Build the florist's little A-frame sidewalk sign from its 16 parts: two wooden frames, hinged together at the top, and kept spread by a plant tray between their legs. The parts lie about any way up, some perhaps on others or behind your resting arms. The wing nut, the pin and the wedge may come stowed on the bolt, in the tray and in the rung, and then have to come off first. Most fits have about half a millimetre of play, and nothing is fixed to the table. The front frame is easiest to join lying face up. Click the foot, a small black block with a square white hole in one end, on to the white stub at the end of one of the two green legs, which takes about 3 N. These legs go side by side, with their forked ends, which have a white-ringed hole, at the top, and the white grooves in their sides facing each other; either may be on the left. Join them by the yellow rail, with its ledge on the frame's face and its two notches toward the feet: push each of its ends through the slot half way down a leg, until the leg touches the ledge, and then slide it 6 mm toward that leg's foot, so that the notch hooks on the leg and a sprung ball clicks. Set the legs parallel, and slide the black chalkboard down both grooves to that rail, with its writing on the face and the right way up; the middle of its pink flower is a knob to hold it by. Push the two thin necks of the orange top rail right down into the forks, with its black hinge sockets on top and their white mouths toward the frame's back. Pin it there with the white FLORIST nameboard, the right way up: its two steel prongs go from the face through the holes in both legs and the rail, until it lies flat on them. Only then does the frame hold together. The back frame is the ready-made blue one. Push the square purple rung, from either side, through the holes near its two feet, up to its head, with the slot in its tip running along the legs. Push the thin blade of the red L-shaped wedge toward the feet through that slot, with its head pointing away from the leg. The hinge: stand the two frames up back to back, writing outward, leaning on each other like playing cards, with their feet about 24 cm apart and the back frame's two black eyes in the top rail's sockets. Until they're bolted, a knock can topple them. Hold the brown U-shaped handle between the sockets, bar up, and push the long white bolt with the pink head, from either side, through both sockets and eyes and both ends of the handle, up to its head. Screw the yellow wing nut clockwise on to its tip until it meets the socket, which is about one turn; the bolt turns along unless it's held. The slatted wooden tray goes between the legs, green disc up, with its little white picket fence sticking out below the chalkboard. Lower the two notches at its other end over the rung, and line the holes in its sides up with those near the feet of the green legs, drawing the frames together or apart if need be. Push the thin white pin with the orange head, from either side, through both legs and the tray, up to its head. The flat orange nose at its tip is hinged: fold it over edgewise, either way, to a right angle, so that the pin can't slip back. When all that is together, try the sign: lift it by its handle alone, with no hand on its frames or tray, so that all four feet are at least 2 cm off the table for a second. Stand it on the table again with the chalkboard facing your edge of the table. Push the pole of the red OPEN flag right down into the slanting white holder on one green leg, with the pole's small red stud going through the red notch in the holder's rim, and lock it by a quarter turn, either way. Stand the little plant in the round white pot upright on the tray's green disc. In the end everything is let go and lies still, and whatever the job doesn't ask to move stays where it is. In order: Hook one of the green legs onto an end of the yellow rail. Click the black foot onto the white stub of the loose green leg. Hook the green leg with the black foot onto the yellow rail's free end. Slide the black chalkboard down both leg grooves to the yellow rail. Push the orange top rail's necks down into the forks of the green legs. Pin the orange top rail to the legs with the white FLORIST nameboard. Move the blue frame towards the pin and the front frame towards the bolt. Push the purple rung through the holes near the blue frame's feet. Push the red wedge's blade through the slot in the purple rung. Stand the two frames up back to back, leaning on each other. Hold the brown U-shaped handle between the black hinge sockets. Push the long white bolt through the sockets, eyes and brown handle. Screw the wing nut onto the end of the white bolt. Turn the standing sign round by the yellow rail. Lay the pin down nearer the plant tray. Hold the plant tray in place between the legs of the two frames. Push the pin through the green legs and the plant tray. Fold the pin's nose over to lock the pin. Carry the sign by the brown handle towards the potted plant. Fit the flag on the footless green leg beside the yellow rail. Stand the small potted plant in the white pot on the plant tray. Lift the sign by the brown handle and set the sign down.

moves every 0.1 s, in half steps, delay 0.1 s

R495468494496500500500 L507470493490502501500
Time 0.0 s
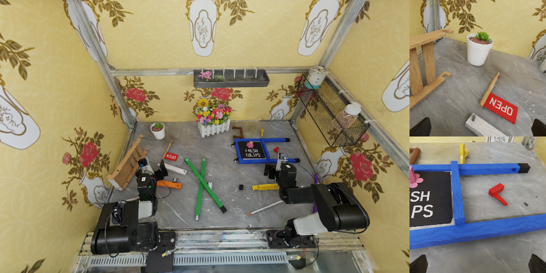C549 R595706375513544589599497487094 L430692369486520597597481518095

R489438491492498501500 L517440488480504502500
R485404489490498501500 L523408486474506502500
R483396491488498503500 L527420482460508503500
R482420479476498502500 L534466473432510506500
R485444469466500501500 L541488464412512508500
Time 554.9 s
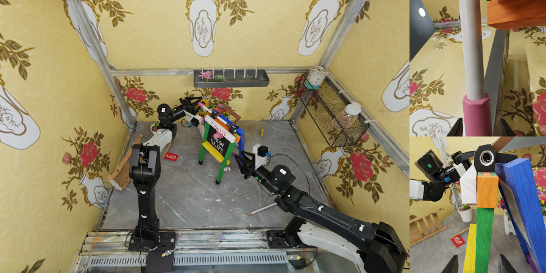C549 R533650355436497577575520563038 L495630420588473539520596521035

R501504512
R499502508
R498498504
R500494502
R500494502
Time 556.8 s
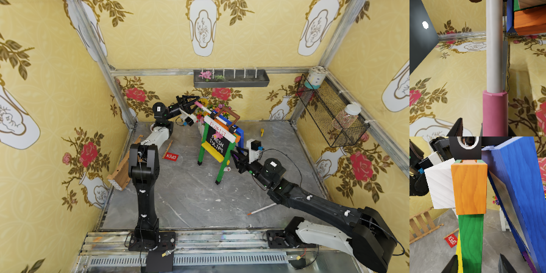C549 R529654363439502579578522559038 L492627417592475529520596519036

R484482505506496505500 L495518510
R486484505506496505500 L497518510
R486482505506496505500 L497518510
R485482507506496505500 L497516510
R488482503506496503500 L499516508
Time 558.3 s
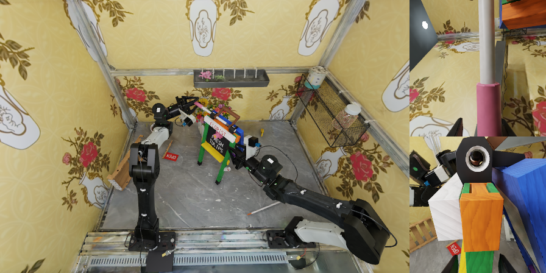C549 R526651366438497578576522561038 L491629418592475529521596518036

R500504500
R500506500
R500506500
R500504500
R500504500
R500506500
R500504500
R500504500498498498500 L498500500
L496502500
R500504500500494498500 L496502498
R500504500500494498500 L494502499
R500502500500492498500 L494502499
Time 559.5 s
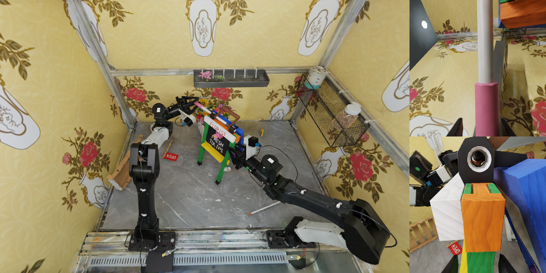C549 R526650366437497577575522562038 L491629418592475529521596517036

R498502498500492498500 L492504499
R498502498500494498500 L492504499
R498502498 L492504499
L492504499
L492504499
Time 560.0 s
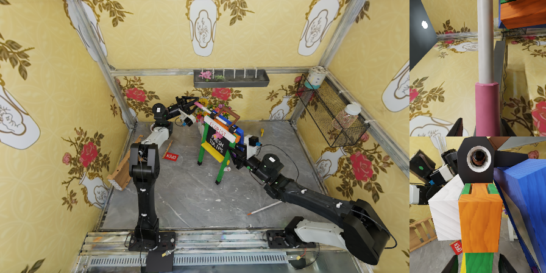C549 R526651366434497575573522565038 L491629418592475529521596518036

L492504499
L494502499
L496502498
hold
hold
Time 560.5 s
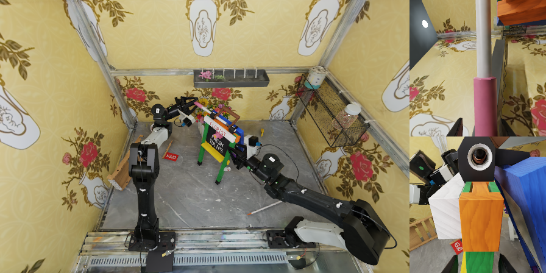C549 R526651366434498575573521565038 L490629418592475530521596518036

hold
hold
R500498500500500500461
R500498500500500500461
R500498500500500502483
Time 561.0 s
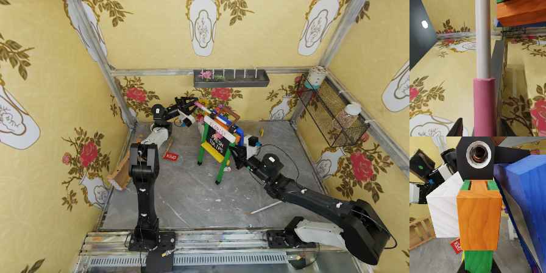C549 R526651366434498575573521565017 L490629418592475529521596518036

R500498500500500502483
R500498500500500500483
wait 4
L500498500500500500464
L500498500500500500464
L500498500500500500485
L500498500502500500485
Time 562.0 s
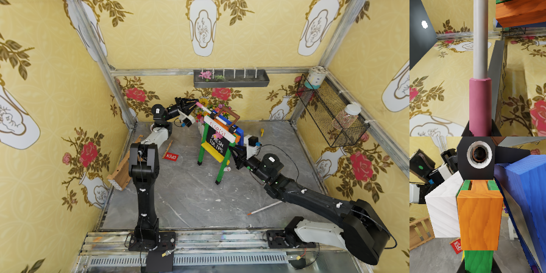C549 R526651366434498575573521565018 L490630418592475529521596517016

L500498500502500500485
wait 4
L504496498
L506496495
L507496493
L509496489
L511496487
L513496485
L515492483
L514490481
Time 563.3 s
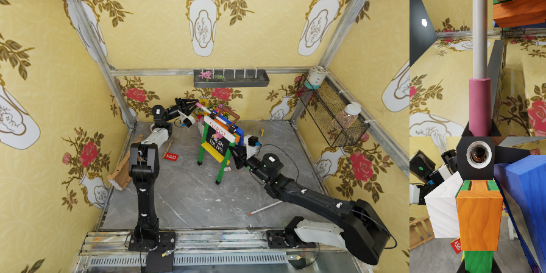C549 R526651366434499575573521565018 L490630418592475530521596516015

L516490481
L520490478
L522490476
L522490476504504504490
L522490476504504504490
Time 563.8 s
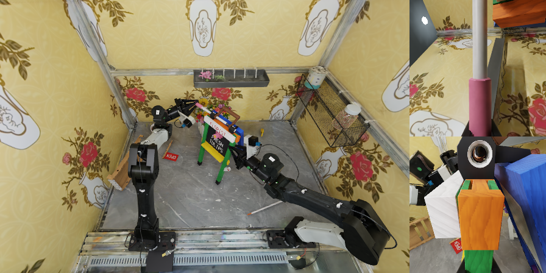C549 R526651366434499575573521565018 L489630418591474532522596517015

L524490478502506504490
L524490478502506504490
L524490478502506504490
L524490478502506504490
L522490478502506504490
L522490480504506504490
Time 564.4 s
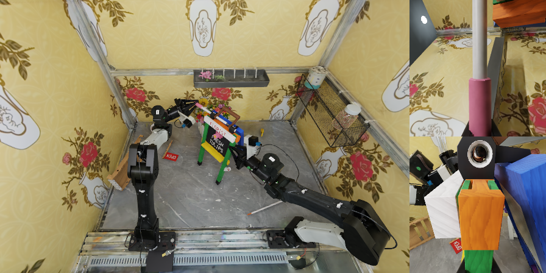C549 R526651366434499575573521565018 L489630417591475532521596517015

L521490482504506502490
L521490482504506502490
L519492482504506502490
L519490482504506502490
L519490482504506502490
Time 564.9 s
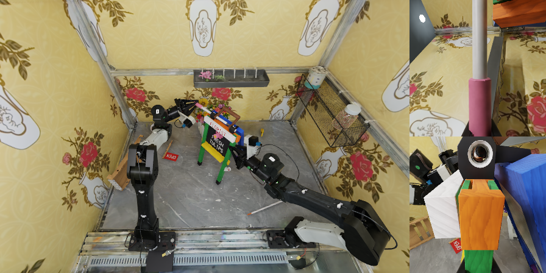C549 R526651366434499575573521565018 L489630417591475533520597516015

L519490482506506499490
L519490482506508499490
L519490482506508501490
L519490482506508501490
L519490482506508501490
R498512502498500498490 L521490482506508501490
R496526502494500495490 L521490482506510501490
R496526502494500497490 L523488482506510501490
R496526502494500497490 L523488482508510503490
R498526504494500497490 L525488482508512503490
R498526504494500497490 L525486482508512503490
R496526502494500497490 L527486482508512503490
R496526502494500497490 L527486482510514503490
R496526502494500497490 L527486482510514505490
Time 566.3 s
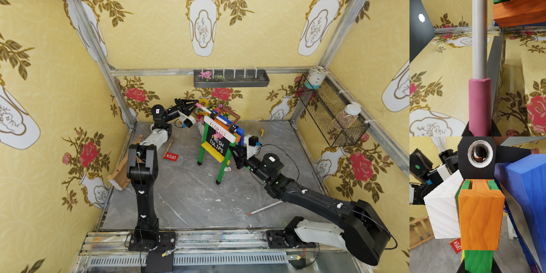C549 R526651366434499575573521565018 L489630417591476534520597516015

R498526504494500497490 L529486481510516505490
R496526502494500497490 L529486481510514503490
R496526502494500497490 L526488480510514503490
R496526502494500497490 L526488480510514503490
R498526504494500497490 L526488480510514503490
